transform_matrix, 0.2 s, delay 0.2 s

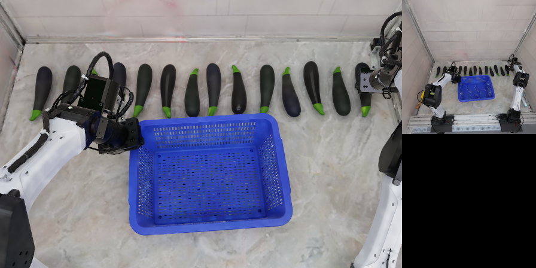R 569 -472 20, 41 -2 -91, 5 100 0, 40. L 356 164 99, 23 -35 -91, -5 93 -37, 20. Camera 0 7 883, 43 0 -90, -1 -100 0
right matrix: -0.911 0.045 0.410 0.569 0.041 0.999 -0.020 -0.472 -0.410 -0.001 -0.912 0.020; gripper: 0.040
left matrix: -0.971 -0.054 0.232 0.356 -0.135 0.927 -0.349 0.164 -0.197 -0.370 -0.908 0.099; gripper: 0.020

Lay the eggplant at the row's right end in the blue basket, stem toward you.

right matrix: -0.909 0.049 0.414 0.570 0.043 0.999 -0.024 -0.473 -0.415 -0.004 -0.910 0.022; gripper: 0.032
left matrix: -0.971 -0.054 0.231 0.356 -0.135 0.927 -0.350 0.164 -0.195 -0.371 -0.908 0.099; gripper: 0.003
